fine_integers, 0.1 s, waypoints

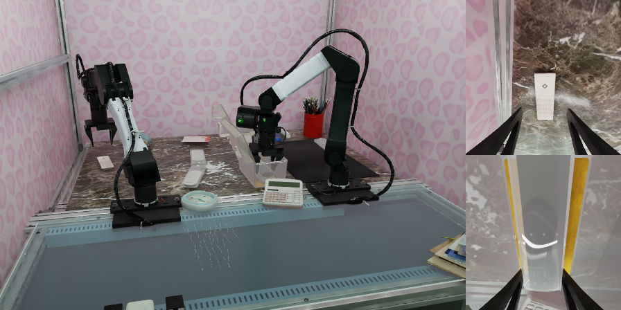R 126 -93 46, 6 1 -100, 6 -100 -1, 54. L 451 461 79, 6 2 -100, 22 -98 0, 65. Camera -1050 275 520, 92 -20 -32, -21 -98 0
12593,-9271,4622,-31271,-884,-949,5418,45149,46052,7883,-31131,-3422,-982,6465

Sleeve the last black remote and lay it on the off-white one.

12152,-9657,4571,-31422,-820,-438,1316,45123,46116,7950,-31143,-3340,-1038,6564
